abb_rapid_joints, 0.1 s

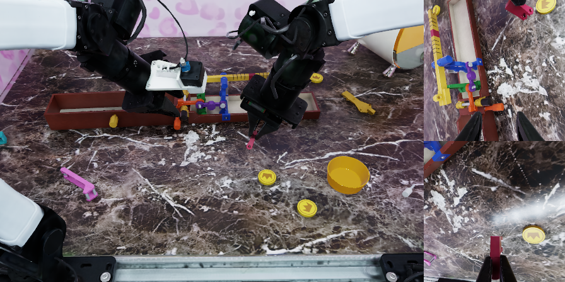R joints 45 97 68 -45 -9 73, 238 -27 91, 8 30 -95, -43 -85 -30, 7. L joints -22 79 52 -33 24 79, 279 120 128, 26 -54 -80, -89 17 -41, 37. Camera -219 45 540, 70 1 -72, 0 -100 -2
T_ROB_R: MoveAbsJ [44.9,97.2,68.5,-44.8,-8.7,72.9], vmax, fine, tool0;
T_ROB_R: g_MoveTo 7.3;
T_ROB_L: MoveAbsJ [-22.1,78.9,52.4,-33.3,24.0,79.5], vmax, fine, tool0;
T_ROB_L: g_MoveTo 36.8;

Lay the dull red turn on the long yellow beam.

T_ROB_R: MoveAbsJ [50.9,98.9,67.9,-39.0,6.0,70.3], vmax, fine, tool0;
T_ROB_R: g_MoveTo 0.5;
T_ROB_L: MoveAbsJ [-19.9,84.1,60.3,-47.8,21.5,75.6], vmax, fine, tool0;
T_ROB_L: g_MoveTo 37.0;
